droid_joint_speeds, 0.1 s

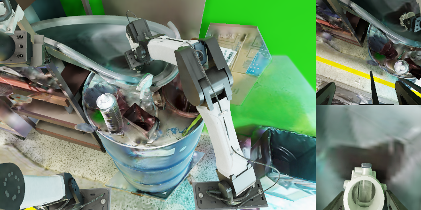R joints 28 133 104 -20 3 2, 537 42 115, 60 26 -76, 41 -91 2, 60. L joints 14 77 99 -83 6 12, 278 279 372, 50 1 -86, 0 -100 -1, 92. Camera -99 -15 715, 55 -3 -83, -6 -100 -1

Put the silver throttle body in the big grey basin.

[-0.01, -0.01, -0.03, 0.02, -0.01, 0.00, 0.80, 0.00, 0.00, 0.00, 0.00, 0.00, 0.00, 0.00]
